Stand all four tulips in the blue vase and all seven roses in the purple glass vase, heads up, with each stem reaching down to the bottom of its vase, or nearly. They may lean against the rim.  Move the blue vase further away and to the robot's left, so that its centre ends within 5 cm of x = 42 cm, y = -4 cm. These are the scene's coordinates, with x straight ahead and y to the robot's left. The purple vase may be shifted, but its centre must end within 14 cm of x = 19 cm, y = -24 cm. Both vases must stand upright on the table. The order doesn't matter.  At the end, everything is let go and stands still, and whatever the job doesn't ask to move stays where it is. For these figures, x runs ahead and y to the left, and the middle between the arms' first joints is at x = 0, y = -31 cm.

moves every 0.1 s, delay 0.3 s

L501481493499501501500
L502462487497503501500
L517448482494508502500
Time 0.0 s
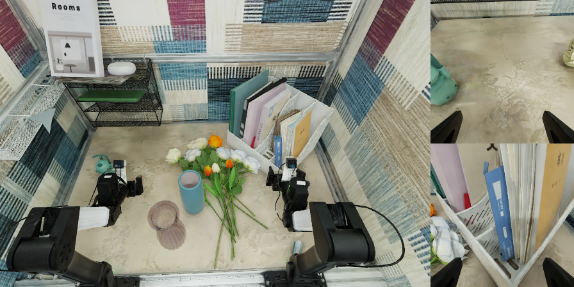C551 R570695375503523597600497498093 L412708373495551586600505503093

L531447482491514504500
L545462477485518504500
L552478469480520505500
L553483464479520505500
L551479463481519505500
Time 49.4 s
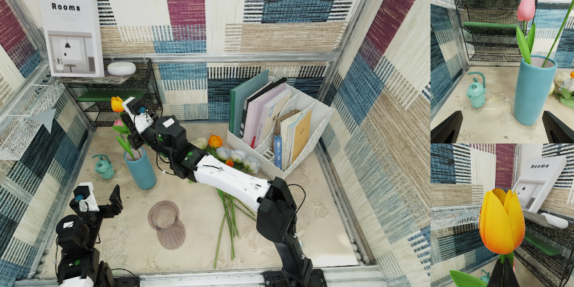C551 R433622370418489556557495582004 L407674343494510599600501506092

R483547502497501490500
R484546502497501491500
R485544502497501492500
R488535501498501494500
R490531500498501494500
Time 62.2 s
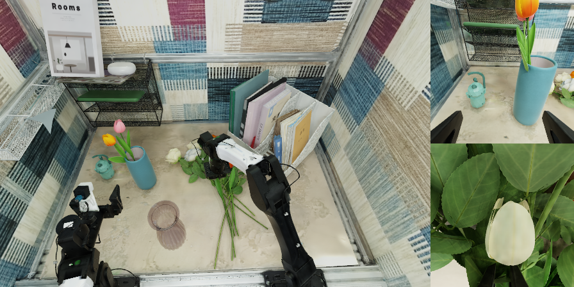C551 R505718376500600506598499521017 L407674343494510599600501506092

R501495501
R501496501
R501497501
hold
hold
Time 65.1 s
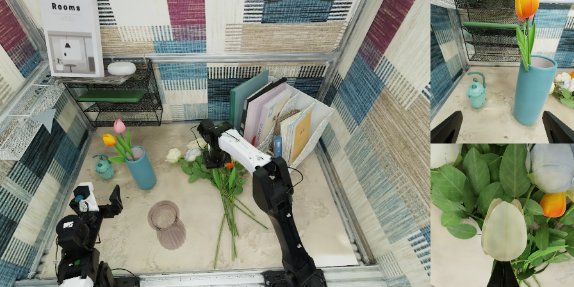C551 R504698378495599513598501522004 L407674343494510599600501506092

R467440495519489516500
R465443497519489516500
R465443498519490517500
R464440498520490517500
R464438498521490518500
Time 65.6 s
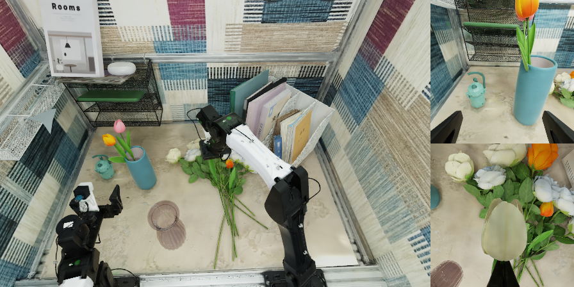C551 R496673375477592532594511534004 L407674343494510599600501506092

R464436498523490518500
R464434498524490519500
R465435497525490518500
R466437497525490518500
R466438497525491518500
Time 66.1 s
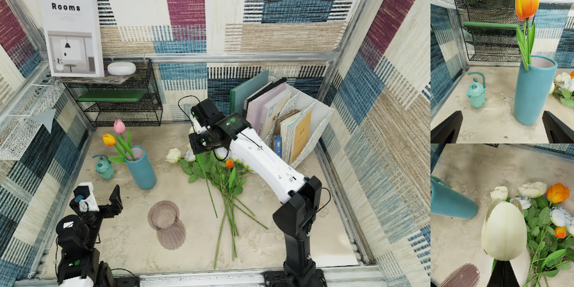C551 R485653372457577547586519548004 L407674343494510599600501506092

R467437496526492518500
R468434495526492518500
R470432494527493518500
R472430493528493519500
R475429492528494519500
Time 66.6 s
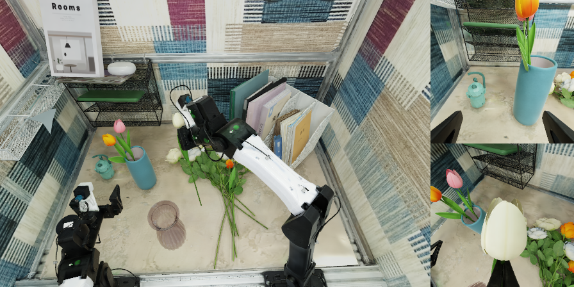C551 R473635369439556556575520563004 L407674343494510599600501506092

R476429490528495520500
R477427489528495520500
R478428488528496520500
R480428487529496521500
R481429487529497521500
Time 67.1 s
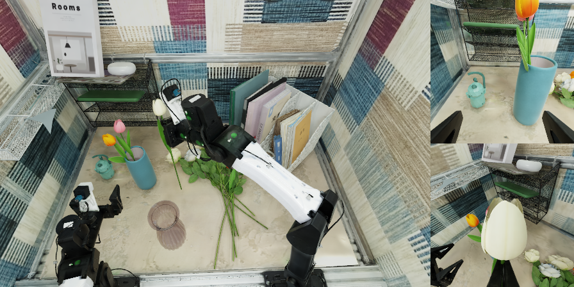C551 R462617364425528560565514575004 L407674343494510599600501506092

R482435489529498521500
R483441490528499520500
R478465501524499517500
R472490512519500513500
R475504515513501508500
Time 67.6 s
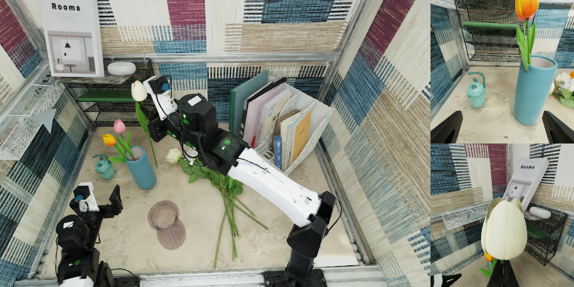C551 R454596359419494558558503582004 L407674343494510599600501506092

R476512515508501505500
R482508511506500505500
R486502509505500506500
R487500508505500505500
R488498508504500505500
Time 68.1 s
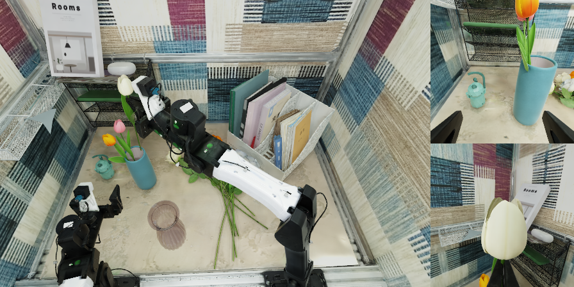C551 R445598363420481556558497582004 L407674343494510599600501506092

R490496506504500505500
R492494505504500505500
R493494505504500505500
R493495505504500505500
R492497506504500505500
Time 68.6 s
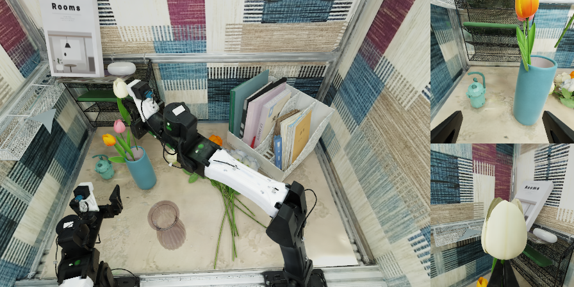C551 R441601366420481556558496581004 L407674343494510599600501506092

R494496504504500505500
R495494503504500505500
R497492501504500505500
R498491501504500505500
R498492501504500505500
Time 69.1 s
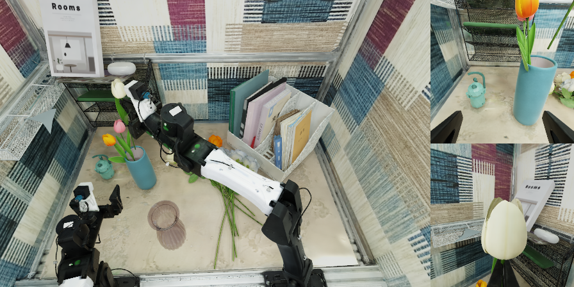C551 R439603367420480556558496581004 L407674343494510599600501506092

R498492502503500504500
R499494501503500504500
R499495501502500503500
R500497500
hold
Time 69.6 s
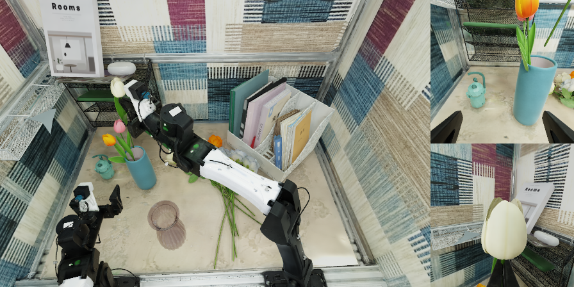C551 R439601367420477556558496581004 L407674343494510599600501506092

R499502500
R499503500
R499503500
R499503501
R499503500
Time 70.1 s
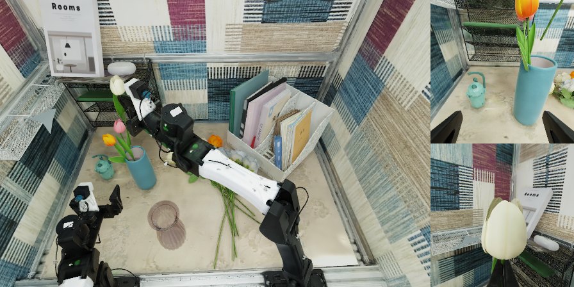C551 R439600367421474555558496581004 L407674343494510599600501506092

R499503500
R500503500
R500502501
R500503500
R499503500
R500502500
R500503500
R500502500
R500502500
R500502500
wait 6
R498513503497500500500
R496528505495500500500
R496529506494500500500
R496527506494500501500
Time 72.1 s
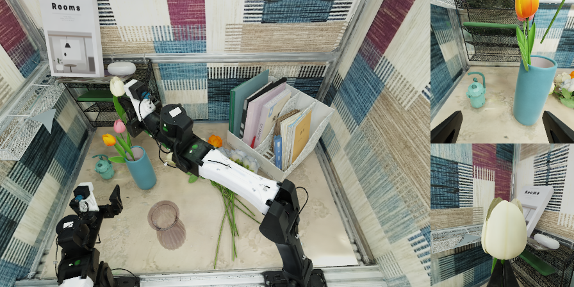C551 R439602367421476556558496581004 L407674343494510599600501506092

R497521506495500503500
R496524506494500503500
R494531510493500501500
R492534514493500501500
R493529514494500501500
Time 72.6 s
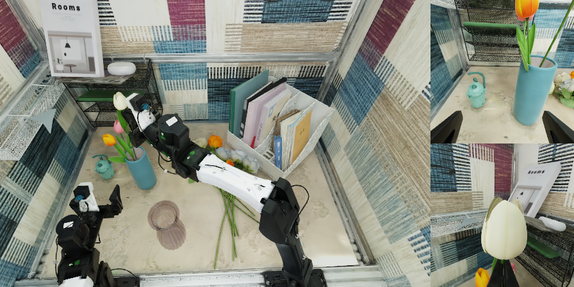C551 R436617369419486557557500582004 L407674343494510599600501506092

R493534516493499501500
R493535517493499501500
R494528514495499502500
R494532514495499501500
R494534512495499501500
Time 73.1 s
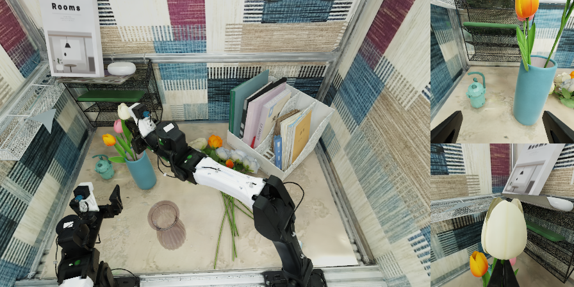C551 R434631373418493557557506582004 L407674343494510599600501506092

R494534512496499501500
R496525509497499502500
R496521509497499502500
R497515508498500503500
R497512507499500503500
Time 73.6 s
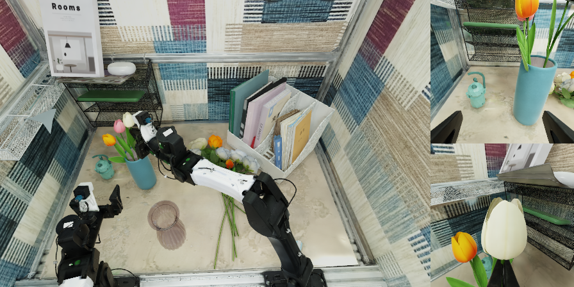C551 R432645377418501557557509582004 L407674343494510599600501506092

R497513507
R497513506499500502500
R498512506
R498510506498500502500
R498510506
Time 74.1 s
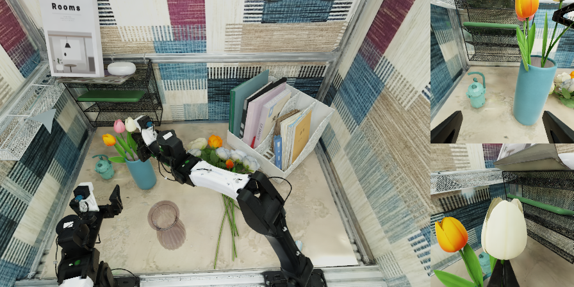C551 R431652379418503557557510582004 L407674343494510599600501506092

R498510506
R498509506
R499506505
R499503504
R499502504
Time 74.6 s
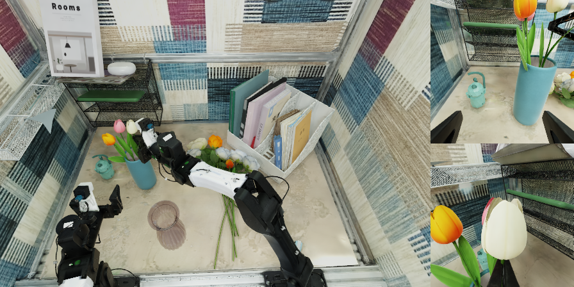C551 R431655380418504557557511581004 L407674343494510599600501506092

R499501503
R499501503
R499501503
R500500502
hold
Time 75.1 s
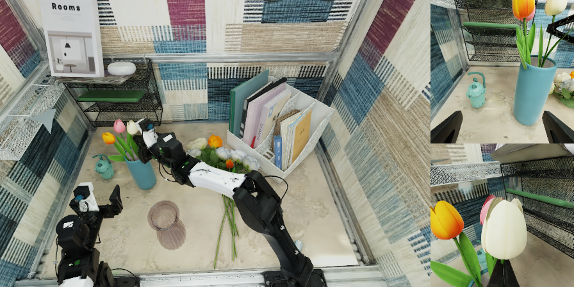C551 R431656380418503557557512581004 L407674343494510599600501506092

hold
hold
hold
hold
R500500500500500500517
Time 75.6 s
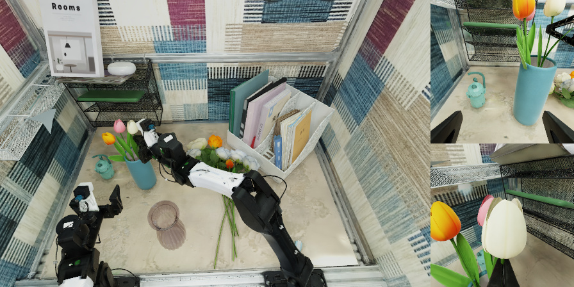C551 R431656381418502557557513581004 L407674343494510599600501506092

R500500500500500500517
R500500500499500499511
hold
hold
hold
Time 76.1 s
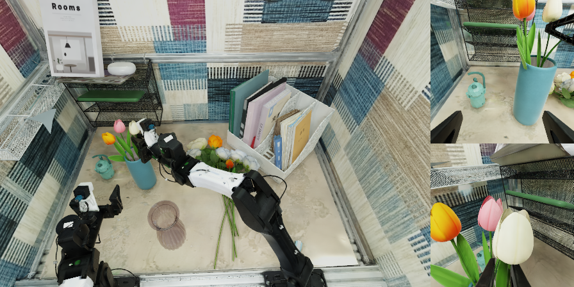C551 R431656381418502557557513581020 L407674343494510599600501506092

hold
hold
R512499491
R524497483
R536495475
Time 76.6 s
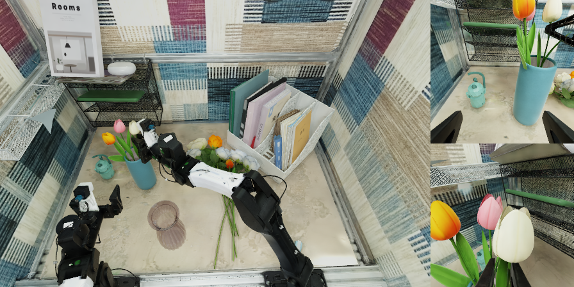C551 R431657381418503557557513581020 L407674343494510599600501506092

R541475472504500505500
R541458472507500509500
R540454472508500510500
R534463479501502505500
R528474486494505500500
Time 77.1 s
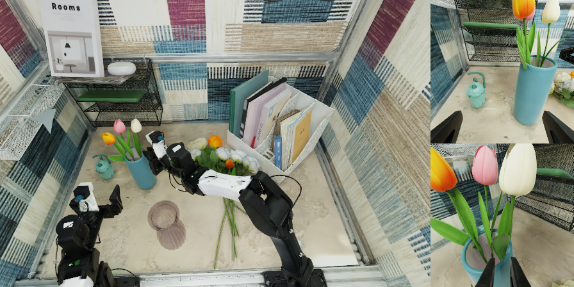C551 R444664372419512557558513580020 L407674343494510599600501506092

R527486496488508495500
R530501501483510491500
R534512506481512488500
R537514509480513487500
R540513510481513488500
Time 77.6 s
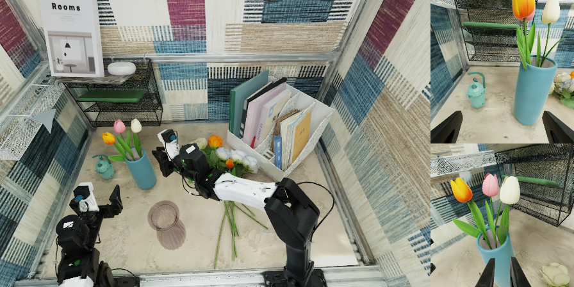C551 R453659368421518559562519577020 L407674343494510599600501506092

R541511509481513488500
R543511508482513489500
R543511508482513489500
R543512507482513488500
R543512507482513488500
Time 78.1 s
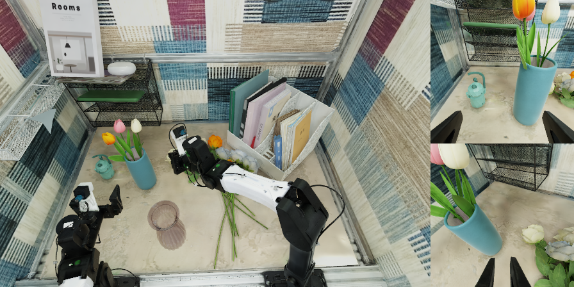C551 R467670373438550561577525559020 L407674343494510599600501506092

R543515506482513488500
R543524505481513486500
R544532504479513485500
R544536504478513484500
R545535503478513485500
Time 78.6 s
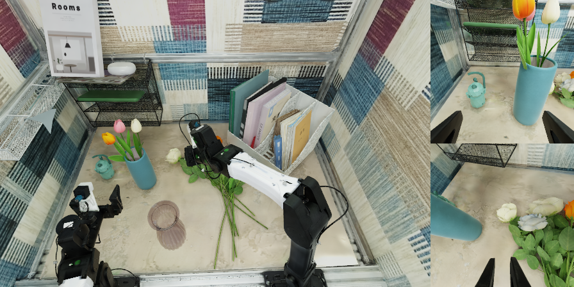C551 R481673378453567558587525542020 L407674343494510599600501506092

R546532502479513485500
R533522498485509489500
R533521497485509489500
R535522497484509488500
R528517499488507490500
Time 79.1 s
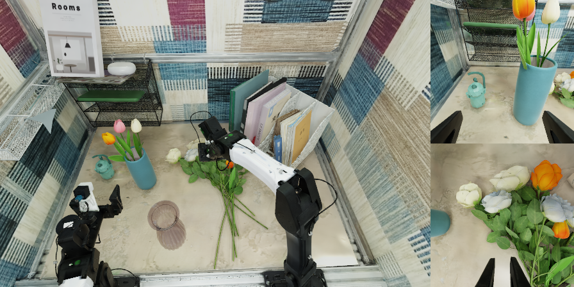C551 R496684382474586544596519521020 L407674343494510599600501506092

R532519499487508489500
R531519496487508489500
R529516498487508490500
R524513496490506492500
R522511495491505492500
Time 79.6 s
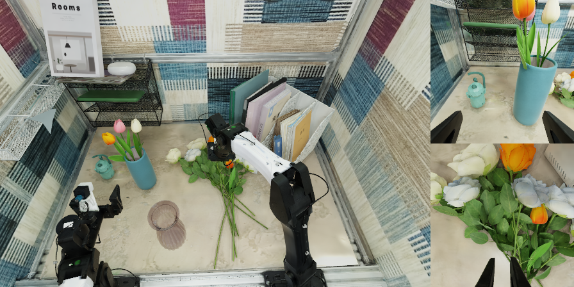C551 R506690383486594532599511509020 L407674343494510599600501506092

R519509494492504493500
R517508497493503493500
R517509497493503493500
R516509496494503494500
R515508496494503494500
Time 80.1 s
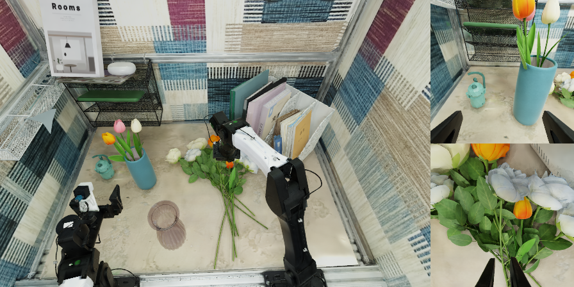C551 R512694384494597524600506502020 L407674343494510599600501506092

R515507496495503494500
R514507497495503494500
R513506496495502495500
R510504496496501495500
R508502496497501496500
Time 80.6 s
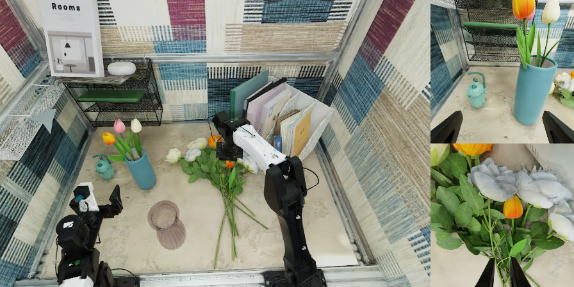C551 R516697385498598519600503498020 L407674343494510599600501506092

R506501496498500496500
R505501496498500496500
R505502497498500496500
R505502497498500497500
R503502497
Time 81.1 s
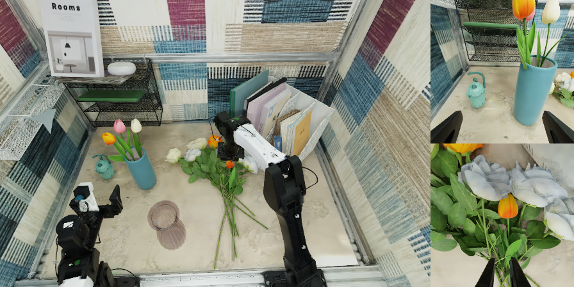C551 R517697384500599517600501497020 L407674343494510599600501506092

R502501498
hold
hold
hold
hold
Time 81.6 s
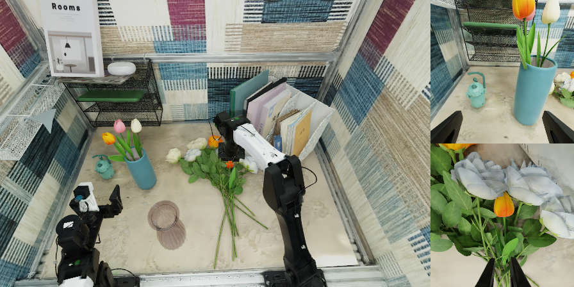C551 R518697384502599516600499496020 L407674343494510599600501506092

R500515501500498500500
R502529501
R503539500500496500500
R502531502501497501500
R499523507503497502500
R497518508504498503500
R498521505503498502500
R499521502
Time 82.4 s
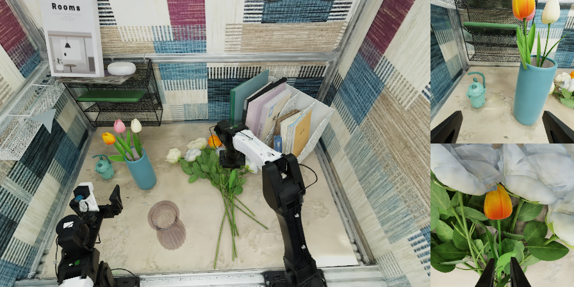C551 R520708383503599514600497498020 L407674343494510599600501506092

R499518503
R499515503
R499514502
R500514501
R500515500
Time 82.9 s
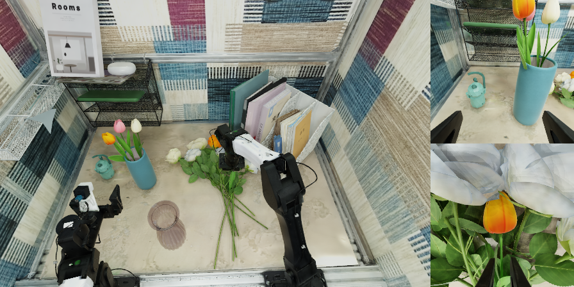C551 R520714384502599515600498499020 L407674343494510599600501506092

R501514499
R501511499
R501508499
R500506499
R501506499
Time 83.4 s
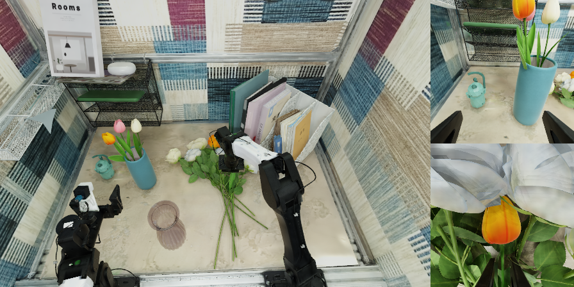C551 R519717384502599516600498499020 L407674343494510599600501506092

R501506498
R501505498
R500502499
hold
hold
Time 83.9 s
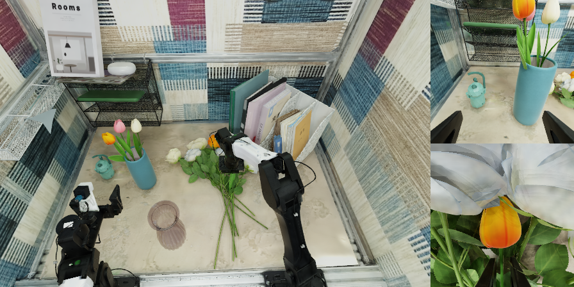C551 R520718384502599516600498499020 L407674343494510599600501506092

hold
hold
R500500499499500500495
R500500499499500500495
R500500500499500500494
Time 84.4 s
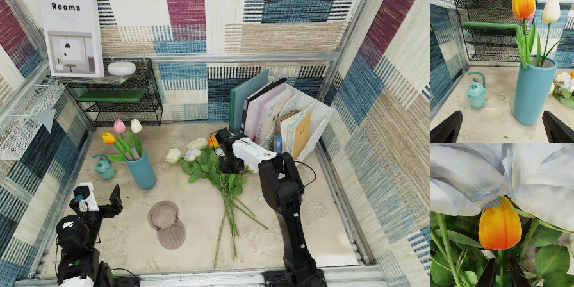C551 R520719384501599516600499500020 L407674343494510599600501506092

R500500500500500500494
R500500500500500500495
R500499500500500500495
R500499500500500500495
R500499500500500500495
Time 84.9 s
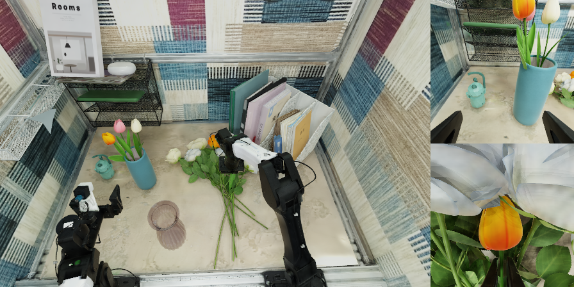C551 R520719384501599516600499500010 L407674343494510599600501506092

hold
hold
hold
R500499500500500500507
hold
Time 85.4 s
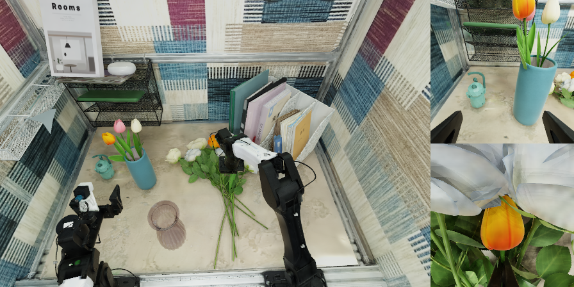C551 R520719384501599515600499500004 L407674343494510599600501506092

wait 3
R499477491
R499455482
R498434474503498501500
R497416472507497504500
R495431481508498504500
R490438482512495507500
R486445482514493508500
R478441482517490510500
R470431487522488513500
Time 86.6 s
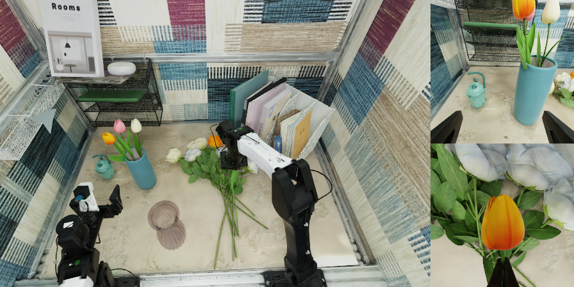C551 R519695375497598522600502504004 L407674343494510599600501506092

R465429493525488515500
R464433494525488515500
R462437495524489515500
R461437496524489515500
R461435497525489516500
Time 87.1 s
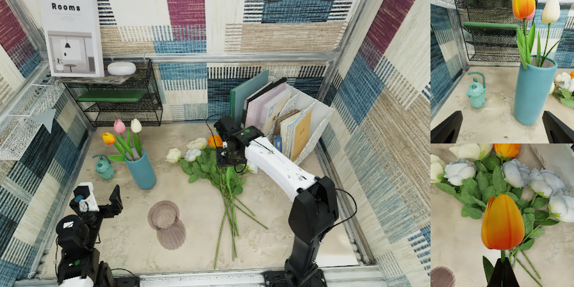C551 R510675370481590540598512518004 L407674343494510599600501506092

R461431498526489517500
R461427498528490518500
R460424498528490518500
R460422497529490519500
R461420497529491519500
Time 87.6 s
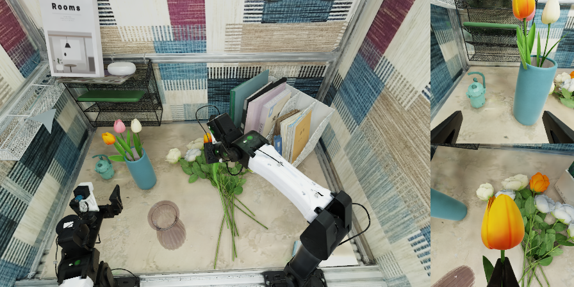C551 R496657367461574555591521536004 L407674343494510599600501506092

R474432500524494516500
R474427499525495518500
R473420497527494519500
R478428496523496517500
R475422494525495519500
